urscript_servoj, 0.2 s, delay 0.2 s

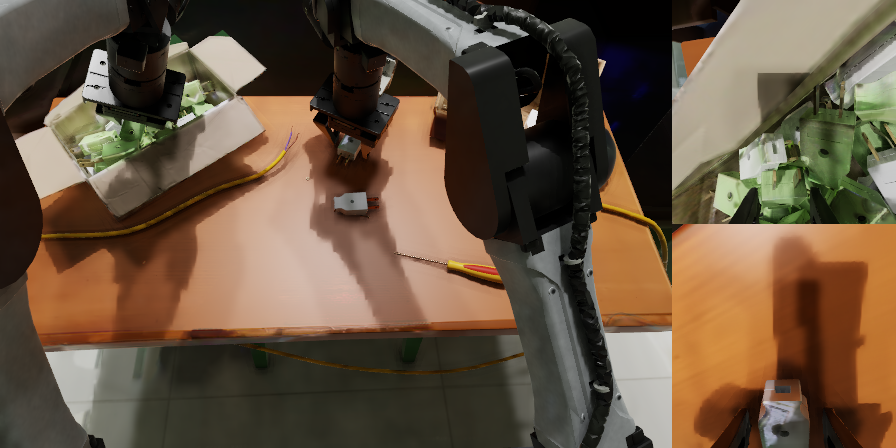R joints 23 142 122 -70 -1 52, 444 -43 15, 0 2 -100, -49 -87 -2, 48. L joints -7 120 97 -58 -23 -2, 441 240 80, 19 38 -91, -3 -92 -39, 34. Camera 28 3 564, 46 -3 -89, -4 -100 1
servoj([0.3945, 2.4754, 2.1377, -1.2234, -0.0158, 0.9082]) # right
rq_move(123) # right
servoj([-0.1249, 2.0981, 1.6917, -1.0160, -0.4059, -0.0280]) # left
rq_move(163) # left

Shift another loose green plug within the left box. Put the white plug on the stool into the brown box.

servoj([0.3945, 2.4737, 2.1390, -1.2277, -0.0158, 0.9082]) # right
rq_move(126) # right
servoj([-0.1245, 2.1106, 1.6875, -1.0018, -0.4253, -0.0340]) # left
rq_move(161) # left
